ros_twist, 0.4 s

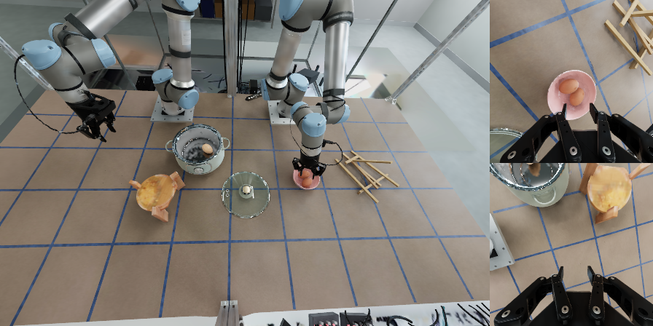R 402 -510 224, 10 -3 -99, 96 -26 10, 56. L 521 360 96, 17 26 -95, 45 84 31, 53. Camera 870 11 807, -50 6 -86, 3 100 6

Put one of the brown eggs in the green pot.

right_twist: {linear: {x: 0.000, y: 0.000, z: 0.000}, angular: {x: 0.00, y: 0.00, z: 0.00}}
right_gripper: {position: 0.056}
left_twist: {linear: {x: 0.005, y: 0.014, z: -0.055}, angular: {x: 0.01, y: 0.04, z: 0.00}}
left_gripper: {position: 0.053}
